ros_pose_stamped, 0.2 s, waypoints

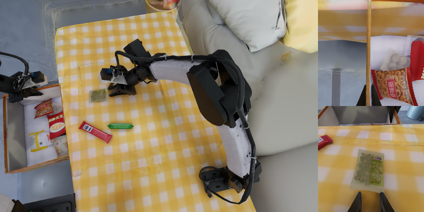R 386 57 13, -10 82 -57, 99 12 0, 24. L 446 345 -37, 7 -43 -90, -99 -11 -3, 4. Camera 90 -17 612, 32 -15 -93, -19 -98 9
right_pose: {position: {x: 0.3855, y: 0.0567, z: 0.0133}, orientation: {x: -0.588, y: -0.663, z: -0.308, w: 0.347}}
right_gripper: {position: 0.0242}
left_pose: {position: {x: 0.4465, y: 0.3454, z: -0.0374}, orientation: {x: 0.724, y: -0.652, z: 0.176, w: 0.140}}
left_gripper: {position: 0.0037}

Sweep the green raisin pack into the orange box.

right_pose: {position: {x: 0.3769, y: 0.1064, z: 0.0053}, orientation: {x: -0.591, y: -0.666, z: -0.295, w: 0.346}}
right_gripper: {position: 0.0237}
left_pose: {position: {x: 0.4446, y: 0.3456, z: -0.0498}, orientation: {x: 0.727, y: -0.653, z: 0.160, w: 0.139}}
left_gripper: {position: 0.0000}
